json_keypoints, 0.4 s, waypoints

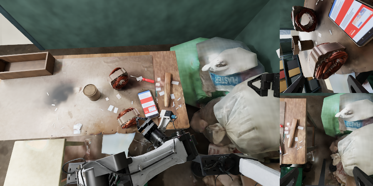R 280 -347 321, 48 2 -88, 2 -100 -2, 95. L 194 60 118, 62 50 -60, -37 -48 -79, 76. Camera 113 78 727, 35 -2 -94, -5 -100 0
{"right": {"points": [222.1, -349.9, 426.2, 278.6, -290.0, 321.8, 280.7, -404.5, 320.0]}, "left": {"points": [119.7, 0.1, 190.0, 176.5, 37.4, 80.1, 212.2, 83.5, 155.8]}}

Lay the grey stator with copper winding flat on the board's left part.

{"right": {"points": [222.1, -349.9, 426.3, 278.6, -289.9, 321.9, 280.7, -404.5, 320.1]}, "left": {"points": [52.2, 52.7, 148.3, 147.2, 91.0, 69.8, 172.1, 98.7, 161.1]}}
